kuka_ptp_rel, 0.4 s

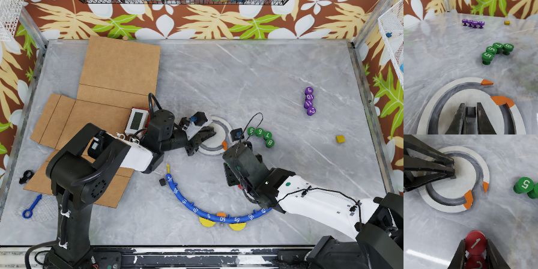R joints 45 84 36 -7 19 24, 275 -105 50, 59 16 -79, 26 -97 0, 25. L joints -31 125 52 48 34 15, 373 -36 38, 35 -88 -34, -93 -37 0, 11. Camera -4 -2 854, 41 -1 -91, -1 -100 0

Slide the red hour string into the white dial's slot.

R: PTP_REL {A1 -0.17, A2 3.12, A3 -2.08, A4 5.23, A5 -0.11, A6 -0.14}
R: GRIP(0.0)
L: GRIP(0.0)
